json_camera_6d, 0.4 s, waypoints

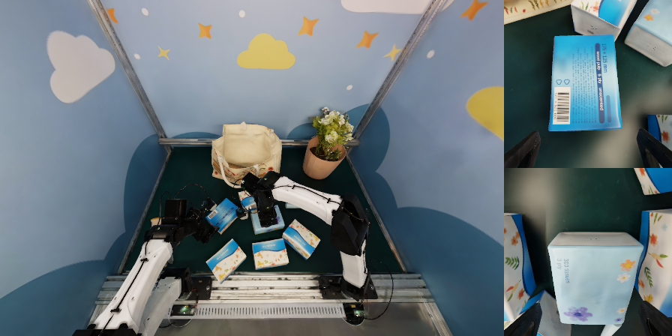R 53 204 735, 1 63 77, -22 -75 62, 94. L -180 225 710, 43 13 90, 75 51 -43, 94. Camera 798, 1 -63 -77
{"right": {"position": [0.053, 0.204, 0.735], "rotation": [-0.975, 0.174, -0.136, -0.221, -0.753, 0.619], "gripper": 0.094}, "left": {"position": [-0.180, 0.225, 0.710], "rotation": [0.510, -0.852, -0.121, 0.747, 0.508, -0.428], "gripper": 0.094}}

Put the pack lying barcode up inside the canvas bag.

{"right": {"position": [0.058, 0.215, 0.754], "rotation": [-0.981, 0.145, -0.126, -0.192, -0.761, 0.620], "gripper": 0.094}, "left": {"position": [-0.170, 0.223, 0.744], "rotation": [0.499, -0.856, -0.134, 0.766, 0.508, -0.394], "gripper": 0.094}}
